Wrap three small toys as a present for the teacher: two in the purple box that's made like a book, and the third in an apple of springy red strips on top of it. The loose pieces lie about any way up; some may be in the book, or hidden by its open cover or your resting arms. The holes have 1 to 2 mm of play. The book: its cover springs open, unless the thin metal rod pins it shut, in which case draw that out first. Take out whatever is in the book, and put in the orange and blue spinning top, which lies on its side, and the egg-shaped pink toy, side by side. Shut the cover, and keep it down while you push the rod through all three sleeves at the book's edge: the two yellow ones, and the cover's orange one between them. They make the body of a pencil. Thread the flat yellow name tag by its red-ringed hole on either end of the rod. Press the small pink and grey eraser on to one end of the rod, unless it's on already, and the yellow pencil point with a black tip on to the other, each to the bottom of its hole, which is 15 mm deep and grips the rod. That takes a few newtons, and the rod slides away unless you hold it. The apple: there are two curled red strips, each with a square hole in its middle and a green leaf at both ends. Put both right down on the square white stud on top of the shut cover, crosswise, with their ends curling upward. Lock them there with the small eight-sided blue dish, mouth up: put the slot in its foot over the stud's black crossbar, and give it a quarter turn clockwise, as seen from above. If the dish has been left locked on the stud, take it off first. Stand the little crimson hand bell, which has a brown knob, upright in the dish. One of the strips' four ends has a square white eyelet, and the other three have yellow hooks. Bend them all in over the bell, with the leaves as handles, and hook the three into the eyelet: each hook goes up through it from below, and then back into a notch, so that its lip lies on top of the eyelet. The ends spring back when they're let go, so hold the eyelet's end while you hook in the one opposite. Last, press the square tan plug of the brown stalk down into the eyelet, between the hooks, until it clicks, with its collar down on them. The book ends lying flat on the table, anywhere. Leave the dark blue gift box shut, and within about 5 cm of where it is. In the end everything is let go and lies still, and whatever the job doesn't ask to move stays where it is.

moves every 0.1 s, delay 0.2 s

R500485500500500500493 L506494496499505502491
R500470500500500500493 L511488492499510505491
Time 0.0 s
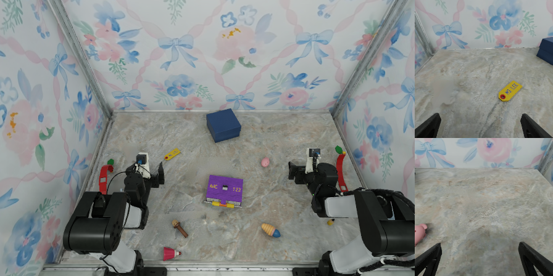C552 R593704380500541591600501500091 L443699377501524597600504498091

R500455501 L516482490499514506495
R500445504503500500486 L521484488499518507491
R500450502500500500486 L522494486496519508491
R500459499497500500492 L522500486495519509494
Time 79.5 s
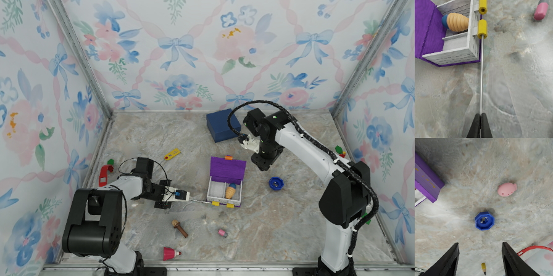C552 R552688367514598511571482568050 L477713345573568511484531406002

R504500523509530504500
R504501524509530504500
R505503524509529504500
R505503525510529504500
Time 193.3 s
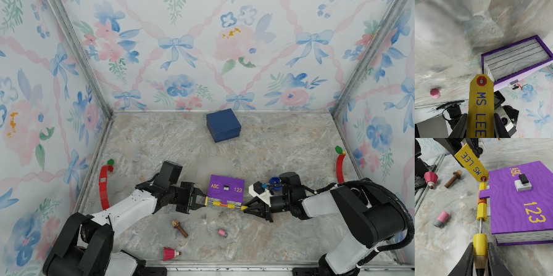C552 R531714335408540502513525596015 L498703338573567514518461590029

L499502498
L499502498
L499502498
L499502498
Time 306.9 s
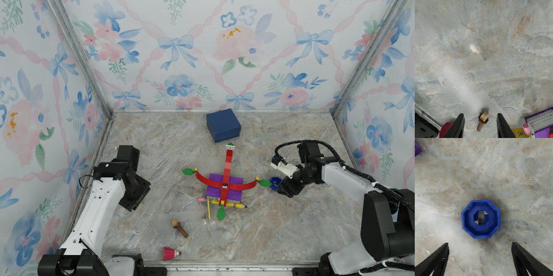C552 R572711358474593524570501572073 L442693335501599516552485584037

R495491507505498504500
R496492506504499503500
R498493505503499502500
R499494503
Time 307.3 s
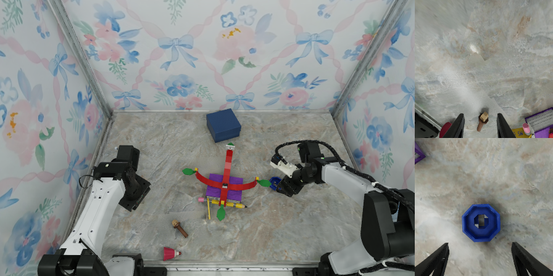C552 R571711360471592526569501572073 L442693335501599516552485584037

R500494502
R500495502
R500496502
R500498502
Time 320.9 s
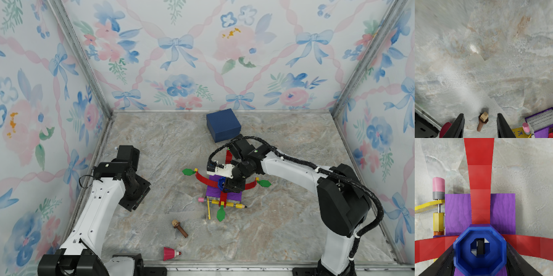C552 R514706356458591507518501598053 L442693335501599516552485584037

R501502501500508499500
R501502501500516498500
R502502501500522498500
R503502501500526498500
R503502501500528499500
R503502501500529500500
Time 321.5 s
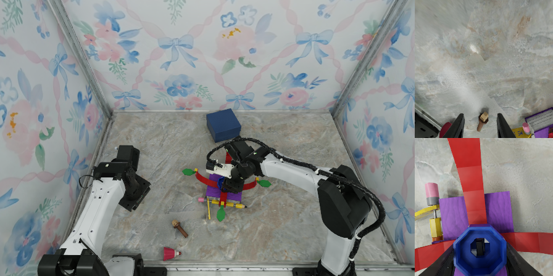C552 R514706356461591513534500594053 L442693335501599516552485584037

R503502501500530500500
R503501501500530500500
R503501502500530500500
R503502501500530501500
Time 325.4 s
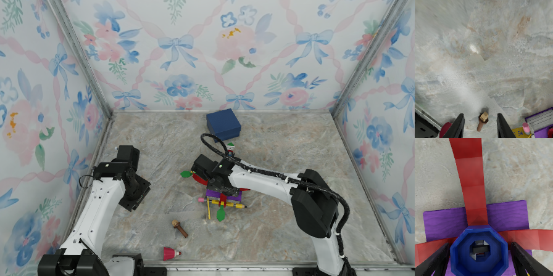C552 R516708356512591539596499472071 L442693335501599516552485584037

R500496500
R501497501
R501497501
R500497501
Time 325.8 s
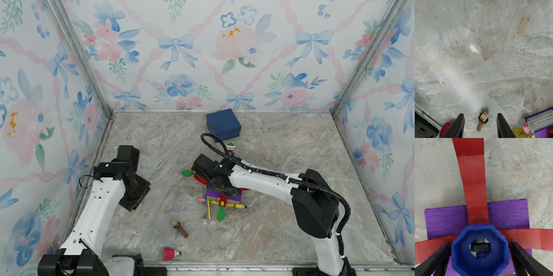C552 R516708356511592538596499473071 L442693335501599516552485584037

R500498501
R501498502
R501498502
R500498502
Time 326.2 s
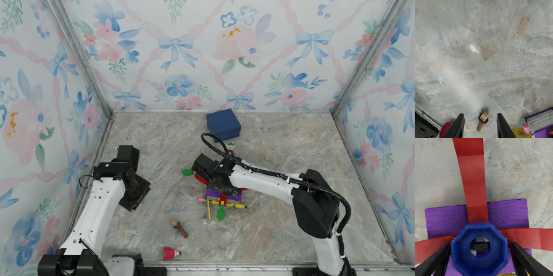C552 R516707355511592538596499473071 L442693335501599516552485584037

hold
hold
hold
hold
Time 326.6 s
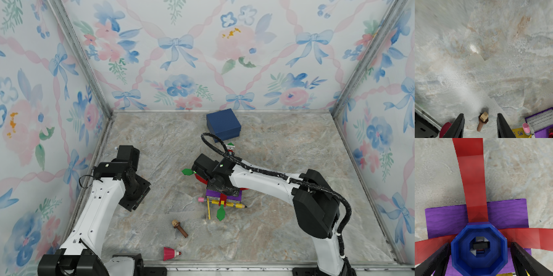C552 R516707355511592538596499473071 L442693335501599516552485584037

hold
hold
hold
hold
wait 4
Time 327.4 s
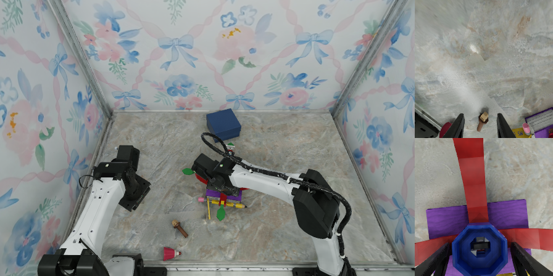C552 R516707356511592539596499473071 L442693335501599516552485584037

hold
R500493499
R500485498
R500478498
R501474497499500500500
R502469494499498500500
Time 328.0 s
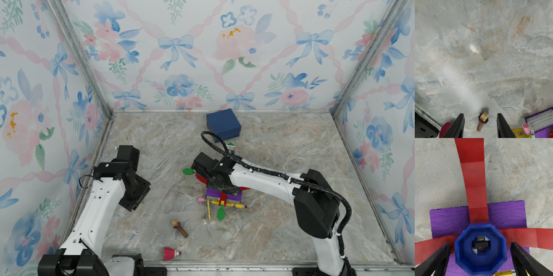C552 R515704356511591539596500473071 L442693335501599516552485584037

R502466491498497499500
R499455484499491500500
R495445477500485501500
R491446468502479501494
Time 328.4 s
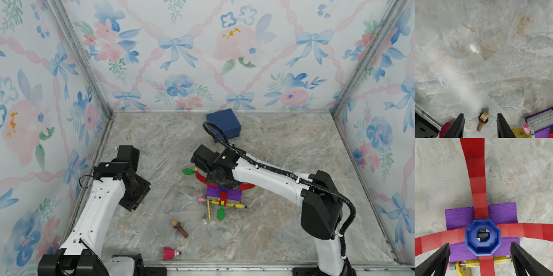C552 R515692356509591541597502474071 L442693335501599516552485584037

R488451464502475502494
R487465464502473502493
R485475466502472501500
R483484466502472502494
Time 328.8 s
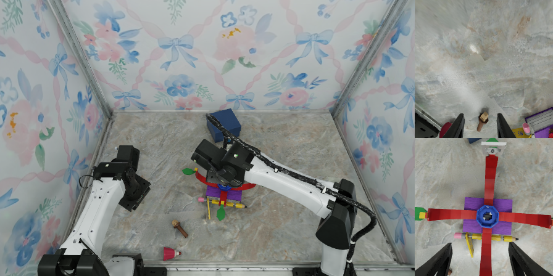C552 R511674348496588546600507495064 L442693335501599516552485584037

R480491466502471502500
R478496466502471503494
R475496467503471505500
R473499467503471506495
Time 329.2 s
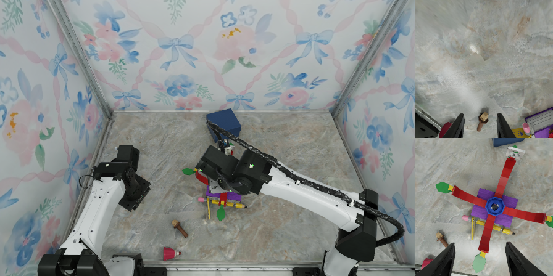C552 R509667338483586548597507521057 L442693335501599516552485584037

R472500467503470507500
R471503467504470508494
R470506467504470508500
R469509466504470508494
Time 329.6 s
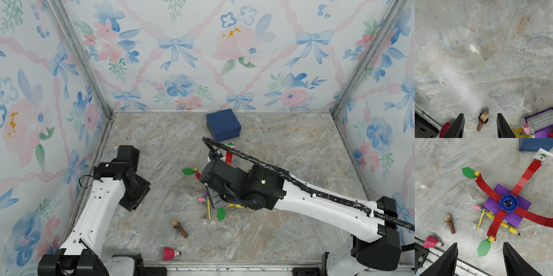C552 R505665329469584545588508546051 L442693335501599516552485584037

R467510466504469509500
R467515465504469510495
R467517464504469510500
R467520463504469511495
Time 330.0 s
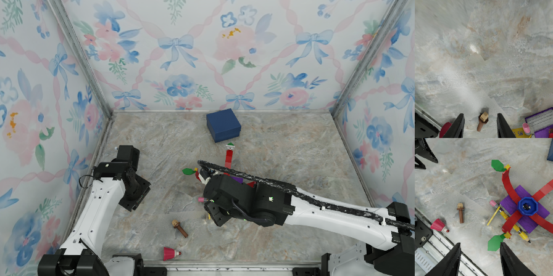C552 R500669320455581539573508568044 L442693335501599516552485584037

R466521463504469512500
R467524463504469512494
R466524463504469513500
R470514471503476512500
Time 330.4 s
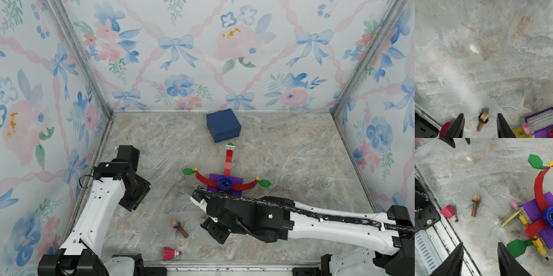C552 R496679310444578528552506585038 L442693335501599516552485584037

R471514471503476512500
R471517470503476513500
R476521471502478510500
R477527470501478509500
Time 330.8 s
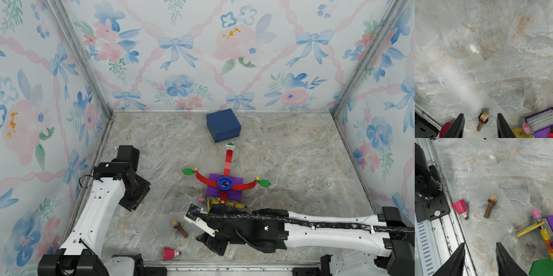C552 R491685304435574520534504594036 L442693335501599516552485584037

R474530470502477509500
R476532470501477509500
R478537469501478508500
R479536470501478509500
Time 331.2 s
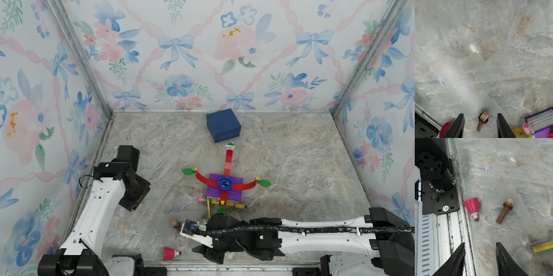C552 R488695298431572511517502598036 L442693335501599516552485584037

R479533471501479510500
R482533481500481509500
R484528491500484509500
R486522496500487509500
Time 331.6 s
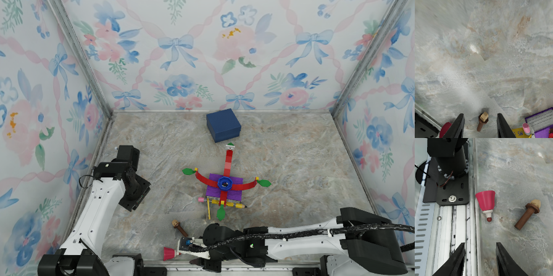C552 R484707293429571502502500600036 L442693335501599516552485584037

R489513503499490508500
R492506506498492507500
R494503506498493506500
R495504503498493505500
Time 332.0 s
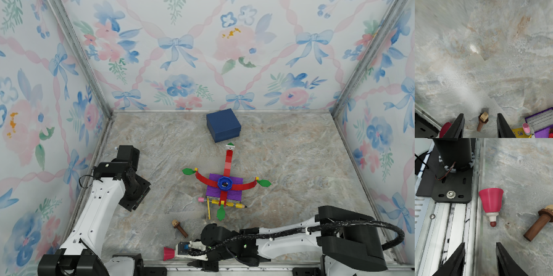C552 R482712296427568498496498600036 L442693335501599516552485584037

R495505500497493504500
R495505500497494504500
R494504501497494504500
R493503501497494504500
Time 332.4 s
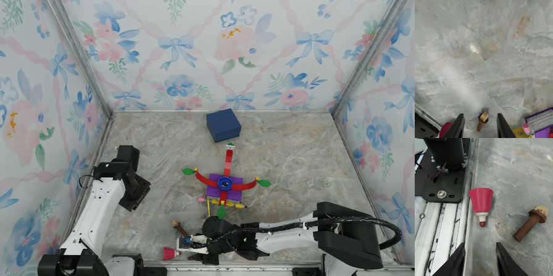C552 R483713299426568498495498600036 L442693335501599516552485584037

R493502500497494504500
R492501497497494504500
R492501494497494504500
R493502492497495504500
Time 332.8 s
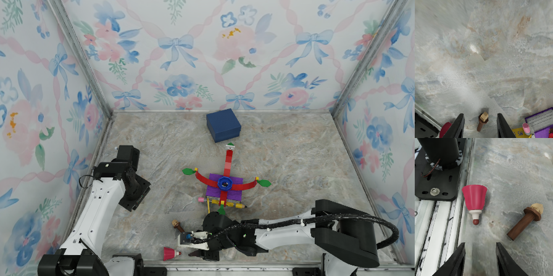C552 R483713302426567498495498600036 L442693335501599516552485584037

R494503493497495503500
R494503493497495503500
R494502494497496503500
R495498496498497503500
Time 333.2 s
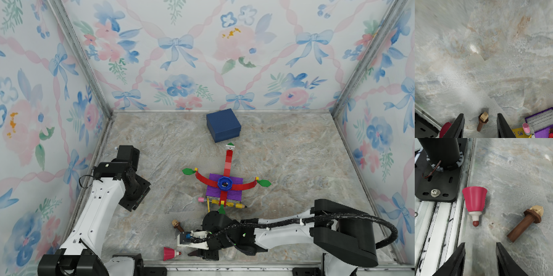C552 R482714300426567494492499600036 L442693335501599516552485584037

R496496498499498503500
R497497500
R499498500
hold
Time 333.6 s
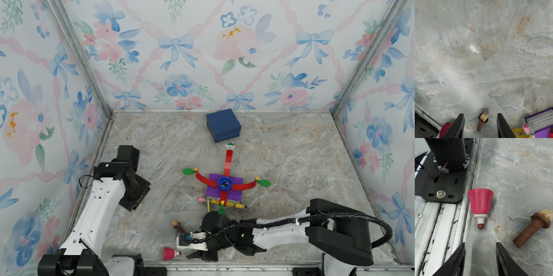C552 R481714300424565492490501599035 L442693335501599516552485584037

hold
hold
R494507499501501497500
R489511497501501496500
R488514497501501494500
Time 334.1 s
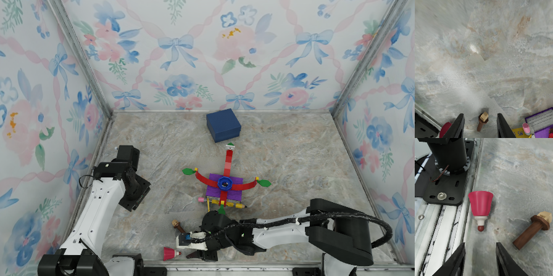C552 R480713300424564492490501599035 L442693335501599516552485584037

R492516496500501494500
R495515495500501494500
R497515496500502495500
R499513497500502495500
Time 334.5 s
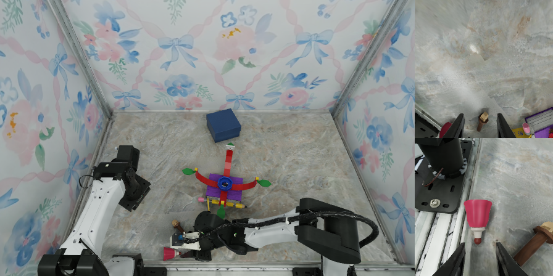C552 R475716300425566492489500599035 L442693335501599516552485584037

R499511497500502496500
R498510497500502497500
R497511497500502497500
R497511496500502497500
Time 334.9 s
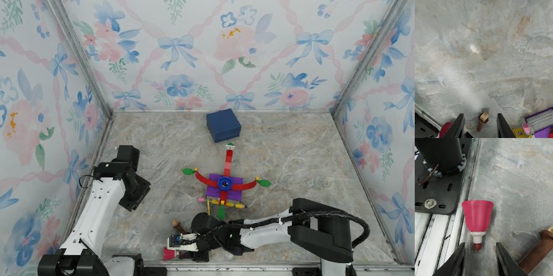C552 R474718300426567492489500599035 L442693335501599516552485584037

R498507497500502498500
R499504498
R500503498
R500503498
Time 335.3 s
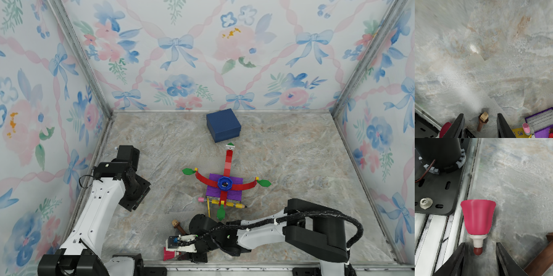C552 R473720300427568491489501599035 L442693335501599516552485584037

R500503498
R500503498
R500502498
R500502499
R501502500
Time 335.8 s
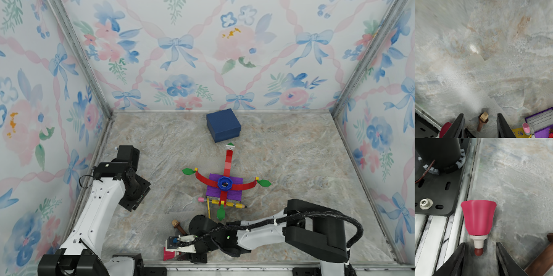C552 R473720299427568492490500600035 L442693335501599516552485584037

R501502500
R502502500
R501502500
R502502500
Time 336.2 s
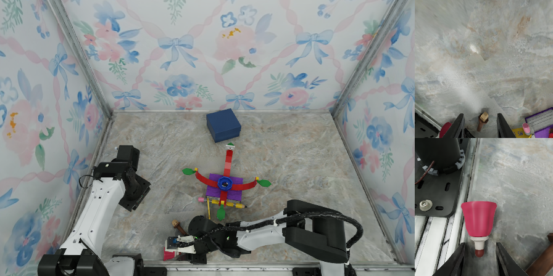C552 R473720299427568493491501600035 L442693335501599516552486584037

R501502500
R501502500
R501502500
R502502500
R502502500
R502502500
R502502499
R502502500
R502502500
R502502500
R502502500
R501502500
R501502500500500499470
R501502500500500499470
R502502500500500499486
R502502500500500499489
R501502500500500499489
